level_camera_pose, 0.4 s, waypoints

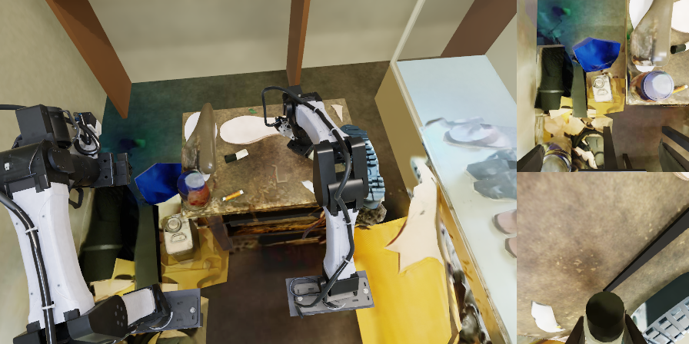R 142 829 521, 26 96 9, 62 -24 75, 29. L -346 588 320, -4 89 45, 100 -1 9, 92. Camera 896, -2 88 48, 100 2 0
R536707380526596509562476575029 L414647330496589545600499509092

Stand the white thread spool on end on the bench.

R528694378480589541569483570024
